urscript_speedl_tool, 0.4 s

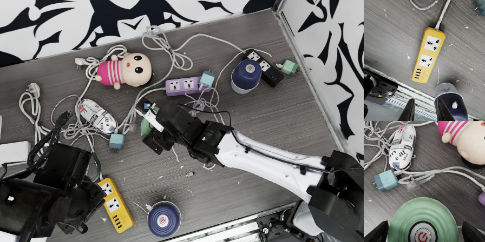R -74 665 205, -59 72 38, 54 0 84, 89. L -207 598 -12, 2 100 -3, 65 1 76, 28. Camera 772, 1 95 31, 100 -1 0

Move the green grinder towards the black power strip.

speedl(in_tool([0.000, -0.001, -0.001, 0.00, -0.01, 0.00]), a=5) # right
rq_move(0) # right
speedl(in_tool([0.000, 0.000, 0.000, 0.00, 0.00, 0.00]), a=5) # left
rq_move(176) # left
